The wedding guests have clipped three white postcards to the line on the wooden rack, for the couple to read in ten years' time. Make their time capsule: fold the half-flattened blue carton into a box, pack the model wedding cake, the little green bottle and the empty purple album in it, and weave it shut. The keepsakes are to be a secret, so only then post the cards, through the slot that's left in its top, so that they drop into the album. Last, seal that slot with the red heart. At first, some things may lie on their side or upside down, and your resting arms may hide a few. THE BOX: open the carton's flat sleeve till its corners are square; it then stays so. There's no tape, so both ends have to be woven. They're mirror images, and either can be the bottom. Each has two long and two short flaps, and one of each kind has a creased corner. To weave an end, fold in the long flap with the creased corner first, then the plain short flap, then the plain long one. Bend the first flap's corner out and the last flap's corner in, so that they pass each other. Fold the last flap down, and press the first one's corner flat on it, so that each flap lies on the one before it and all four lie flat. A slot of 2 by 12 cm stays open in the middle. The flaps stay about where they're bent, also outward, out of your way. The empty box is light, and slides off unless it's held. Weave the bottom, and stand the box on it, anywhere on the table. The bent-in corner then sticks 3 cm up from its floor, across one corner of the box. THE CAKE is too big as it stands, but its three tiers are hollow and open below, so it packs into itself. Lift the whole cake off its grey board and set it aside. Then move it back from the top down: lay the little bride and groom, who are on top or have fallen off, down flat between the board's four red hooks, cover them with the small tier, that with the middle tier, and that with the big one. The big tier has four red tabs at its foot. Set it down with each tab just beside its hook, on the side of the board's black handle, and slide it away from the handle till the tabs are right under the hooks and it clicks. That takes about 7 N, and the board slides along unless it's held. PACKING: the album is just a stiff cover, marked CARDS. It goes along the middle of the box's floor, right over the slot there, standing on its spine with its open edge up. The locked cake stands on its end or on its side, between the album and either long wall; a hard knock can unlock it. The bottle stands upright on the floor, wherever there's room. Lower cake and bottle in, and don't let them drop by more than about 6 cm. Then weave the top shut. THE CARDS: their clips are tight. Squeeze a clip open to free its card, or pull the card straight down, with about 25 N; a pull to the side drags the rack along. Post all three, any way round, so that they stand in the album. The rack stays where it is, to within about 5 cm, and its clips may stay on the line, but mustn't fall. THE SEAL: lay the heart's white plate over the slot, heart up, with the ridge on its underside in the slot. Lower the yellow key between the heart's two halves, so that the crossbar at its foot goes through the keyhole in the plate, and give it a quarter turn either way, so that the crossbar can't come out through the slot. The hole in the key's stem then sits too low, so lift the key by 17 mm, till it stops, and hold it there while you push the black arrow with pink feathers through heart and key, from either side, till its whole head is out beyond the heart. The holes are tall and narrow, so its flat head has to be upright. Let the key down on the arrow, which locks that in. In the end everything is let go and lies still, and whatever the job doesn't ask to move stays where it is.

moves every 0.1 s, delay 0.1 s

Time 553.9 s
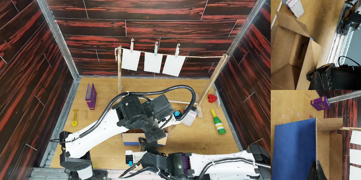C552 R505673312453545576497413549003 L528646309539591514530502405000

L534508517497492495500
L533513517498492497500
L532515516498491497500
L537518519499490497500
